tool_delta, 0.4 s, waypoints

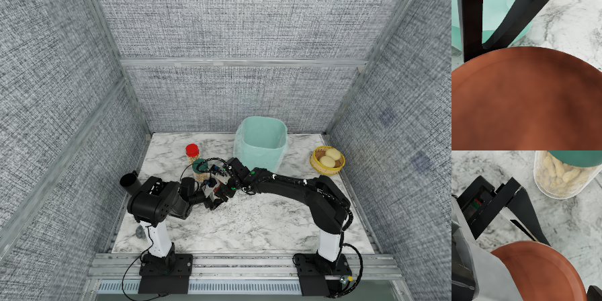R -21 768 419, -53 79 29, 47 0 88, 94. L -28 820 419, 85 34 40, 42 -1 -91, 85. Camera 876, 0 77 64, 100 0 0

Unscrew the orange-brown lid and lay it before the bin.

R503499499501501499500 L500500500500500500474
